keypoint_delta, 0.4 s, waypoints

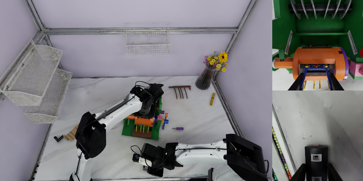R 79 859 208, -25 97 4, 20 1 98, 35. L 46 736 448, 4 95 30, 99 1 -15, 43. Camera 878, 0 77 64, 100 0 0

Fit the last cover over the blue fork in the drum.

R500500500507500534493499465 L498507499458500506544501493
